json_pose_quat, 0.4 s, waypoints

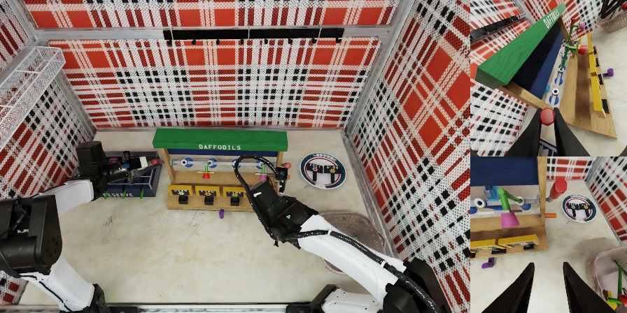R 284 -198 167, 71 -19 -68, -19 -98 8, 43. L 415 190 195, 46 -86 -22, -76 -26 -60, 19. Camera -130 -72 877, 64 1 -77, 0 -100 -1
{"right": {"position": [0.284, -0.198, 0.167], "rotation": [0.074, 0.913, -0.072, 0.394], "gripper": 0.043}, "left": {"position": [0.415, 0.190, 0.195], "rotation": [0.130, 0.503, -0.596, 0.612], "gripper": 0.019}}

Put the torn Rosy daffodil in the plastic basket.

{"right": {"position": [0.306, -0.165, 0.174], "rotation": [0.025, 0.900, -0.037, 0.435], "gripper": 0.044}, "left": {"rotation": [0.130, 0.502, -0.596, 0.613], "gripper": 0.000}}
